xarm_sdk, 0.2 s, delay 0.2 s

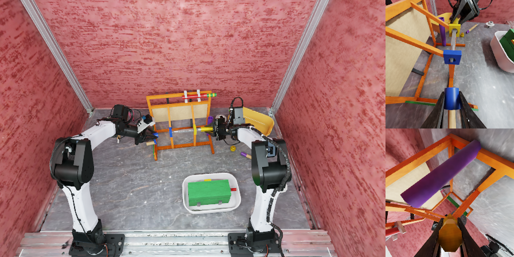R 480 -138 131, 44 73 -52, -71 -7 -70, 24. L 442 120 129, 18 -82 -54, -98 -22 0, 24. Camera -131 -60 883, 63 -1 -77, -1 -100 0
right.set_servo_cartesian([480.4, -138.5, 130.8, -126.8, 29.2, -50.9])
right.set_gripper_position(221)
left.set_servo_cartesian([442.2, 119.8, 129.2, 180.0, -57.6, -77.5])
left.set_gripper_position(219)

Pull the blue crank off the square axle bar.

right.set_servo_cartesian([477.7, -129.2, 129.7, -127.4, 28.9, -50.9])
right.set_gripper_position(103)
left.set_servo_cartesian([436.0, 128.3, 132.2, 180.3, -58.1, -79.4])
left.set_gripper_position(102)
